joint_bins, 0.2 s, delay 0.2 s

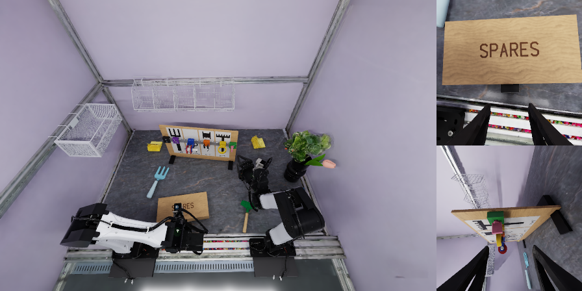R joints 15 88 20 62 -11 90, 375 -174 150, 90 42 -11, -10 -4 -99, 66. L joints -91 83 48 -60 -29 -99, 76 103 67, 48 8 -87, 11 -99 -3, 57. Camera -120 -66 886, 63 0 -77, -1 -100 -1

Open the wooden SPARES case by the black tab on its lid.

128 133 133 130 128 128 181 128 128 128 128 128 128 153
